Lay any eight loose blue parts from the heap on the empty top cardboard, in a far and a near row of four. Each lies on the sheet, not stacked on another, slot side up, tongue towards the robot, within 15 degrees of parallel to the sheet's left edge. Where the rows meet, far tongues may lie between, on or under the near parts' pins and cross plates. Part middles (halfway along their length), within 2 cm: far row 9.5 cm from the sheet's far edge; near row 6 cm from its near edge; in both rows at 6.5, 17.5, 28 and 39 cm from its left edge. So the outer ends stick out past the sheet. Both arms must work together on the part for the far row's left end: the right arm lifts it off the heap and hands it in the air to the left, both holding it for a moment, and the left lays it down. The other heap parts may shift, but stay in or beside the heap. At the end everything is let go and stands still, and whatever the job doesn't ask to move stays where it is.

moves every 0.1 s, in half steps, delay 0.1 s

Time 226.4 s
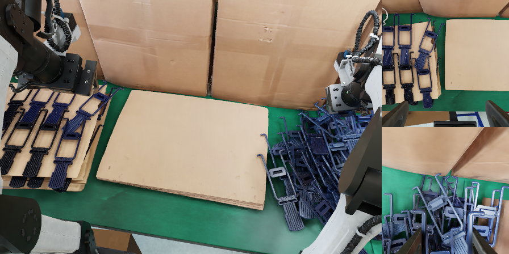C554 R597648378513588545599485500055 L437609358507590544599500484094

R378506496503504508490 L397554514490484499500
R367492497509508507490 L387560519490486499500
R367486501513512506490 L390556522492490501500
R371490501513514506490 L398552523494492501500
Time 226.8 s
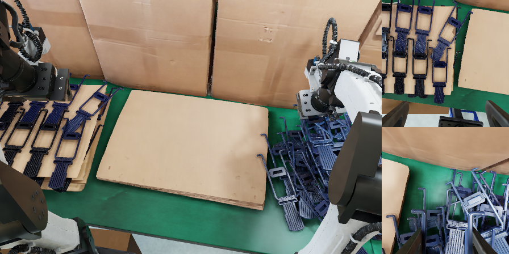C554 R576652376508590542599490503055 L419618358501593537600499500094

R373498500511516507490 L418542521496496501500
R375500498509518507490 L432534519498498500500
R375500498509518509490 L454524516500500500500
R374498496511518509490 L469516512
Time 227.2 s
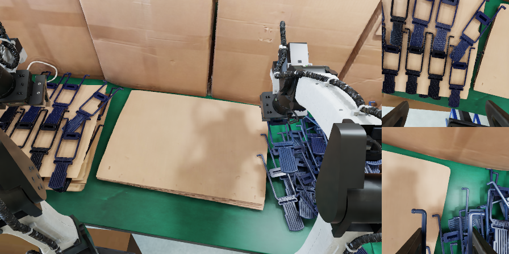C554 R553654375506590542600493501055 L405625360498595532600500507094

R374498496511520509490 L485508510
R374502496509520509490 L493506509
R375504498509520509490 L499506508
R375508502507520509490 L499506506
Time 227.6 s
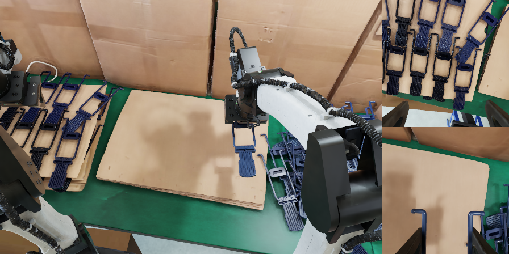C554 R530654373503590544600497498055 L402626360497595533600501507094

R374512508507520509490 L501506506
R372514509505520509490 L501506504
R374514504505518509490 L501506504
R373514500503518508490 L500504502
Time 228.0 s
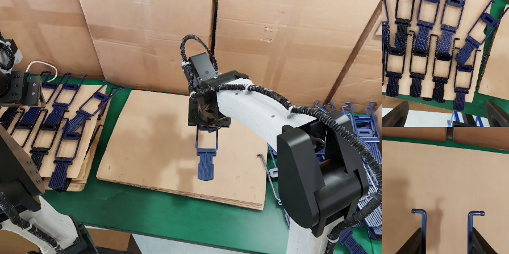C554 R507655373500588547600503494055 L402626361498594533600500506094

R376518496501518506490
R376520494499518504490
R380524492499518504490
R382526489498518502490
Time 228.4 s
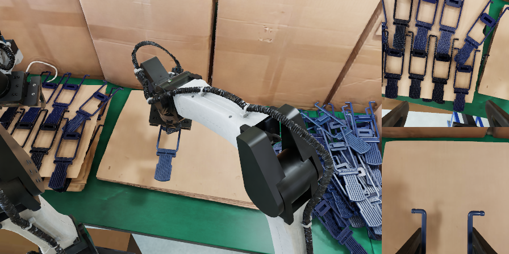C554 R483656374496587549599510491055 L402626361499594533600499505094

R387530487498516502490
R392532488498516500490
R422554490496514497490
R449572497495512495490
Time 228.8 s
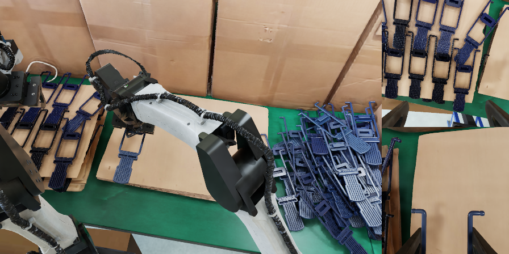C554 R460658373492586550598516487055 L402626361499594533600499505094

R485578496495510491490
R500572500497508490490
R506552503501506492490
R504542503503504496490
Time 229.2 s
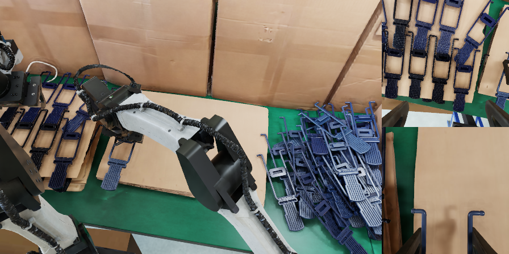C554 R455667372495588547598515484055 L402626361499594533600499505094

R504538503503504496490
R504534501501504494490
R503524504501502496490
R503524504503502496490
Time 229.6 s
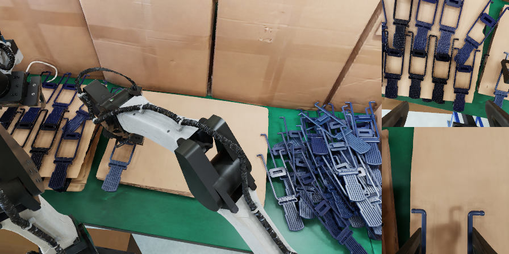C554 R456669372495588547597515483055 L402626361499594533600499505094

R503524504503502496490
R503524504501502494490
R504524499501502494490
R504520497
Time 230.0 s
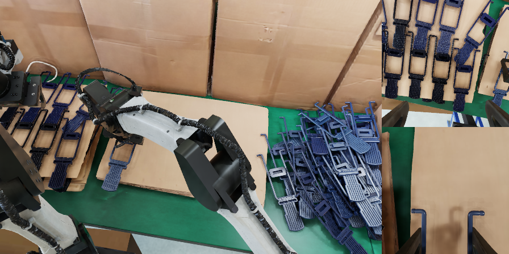C554 R456670373496587548597514482055 L402626361499594533600499505094

R502508498
hold
hold
hold
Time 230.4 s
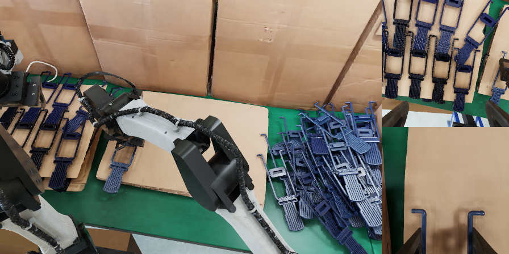C554 R456672373498587549598513482055 L402626361499594533600499505094

hold
hold
hold
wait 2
R498496500500500500522
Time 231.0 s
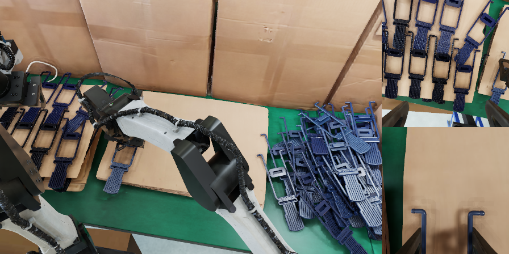C554 R456673373498587549598512482055 L402626361499594533600499505094

R500496500500500500522
R498496500500500500516
hold
hold
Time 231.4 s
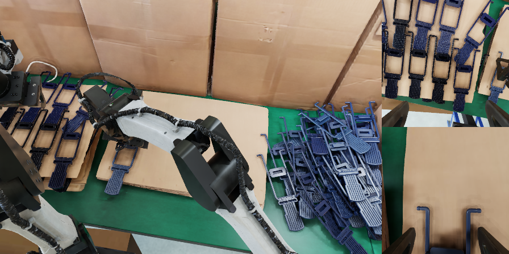C554 R456673373498587549598512482076 L402626361499594533600499505094

hold
R499484496
R501472494
R504444483
R509416477
R545400474500498498460
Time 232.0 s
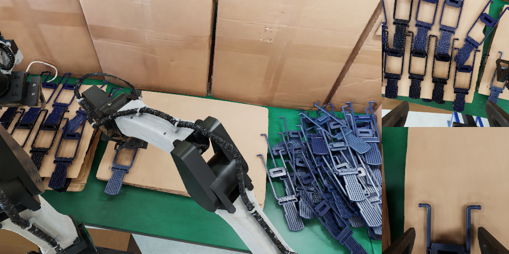C554 R456672371499588548598511482076 L402626361499594533600499505094

R578384476500496498460
R618384478499496494461
R641402484497492490481
R659438485494492487490
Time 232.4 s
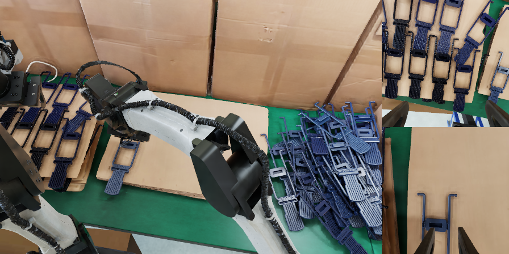C554 R465657367499587549598511483024 L402626361499594533600499505094

R661462483492490485500
R654476476492486487500
R643476479495484493500
R639476484497482494500
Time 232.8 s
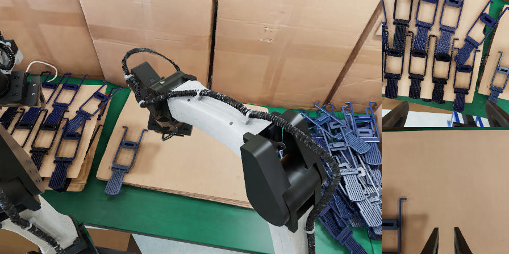C554 R492653364508589544598500482019 L402626361499594533600499505094

R634474489499482496500
R632476491499482496500
R631480487499480496500
R631482487499480496500
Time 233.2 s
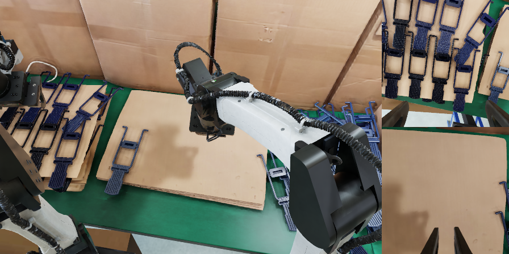C554 R516651362512590542599494485019 L402626361499594533600499505094

R631484485499478496500
R629484487499478496500
R627486487499476496500
R625486486499476494500
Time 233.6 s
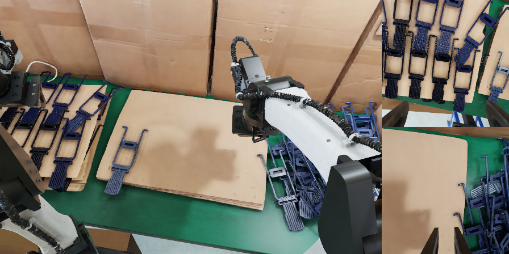C554 R541650359515591539599489487019 L402626361499594533600499505094

R625488486501474494500
R625488486501474494500
R625486488501474494500
R614486491503474496500
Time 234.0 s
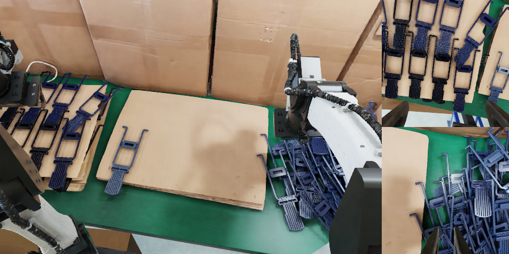C554 R565650356519591536598484490019 L402626361499594533600499505094

R602484493505472495500
R581484502507474495500
R566482508508476497500
R542482515508478499500
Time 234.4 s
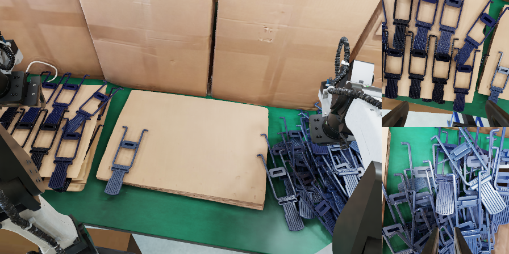C554 R584650352521592534598480495019 L402626361499594533600499505094

R529484520508482501500
R513486521510484501500
R505486520510488503500
R500486518510490503500
